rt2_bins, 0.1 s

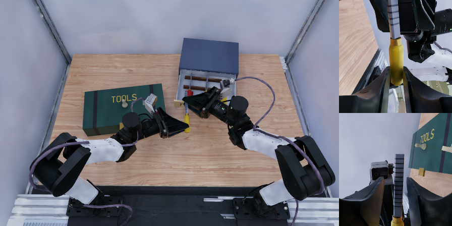R 332 -37 224, 63 77 -3, 16 -17 -97, 33. L 240 -22 205, 40 -92 0, -19 -9 98, 18. Camera -176 13 974, 52 2 -85, 1 -100 -1

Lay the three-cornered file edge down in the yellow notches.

0 128 130 129 129 128 129 160 127 128 128 128 128 128 255
